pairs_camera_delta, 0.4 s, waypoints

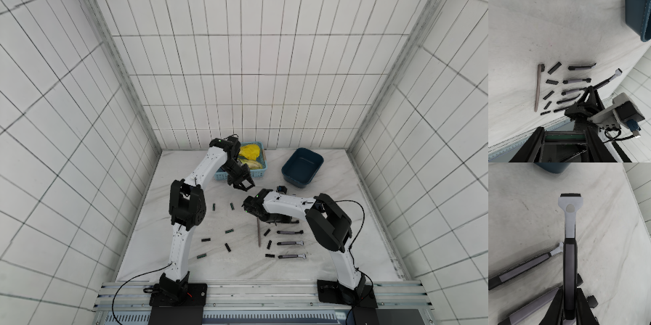R 198 225 891, 65 18 74, 75 -3 -66, 12. L 22 103 875, 58 66 47, 81 -54 -24, 38. Camera 892, -1 -65 -76

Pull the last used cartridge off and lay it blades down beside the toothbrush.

R: position x=+38 y=+2 z=+12 rotation rx=+0.9 ry=+2.2 rz=+22.3 grip=-12 | L: position x=-6 y=+15 z=+10 rotation rx=-9.7 ry=-20.6 rz=-4.7 grip=-38
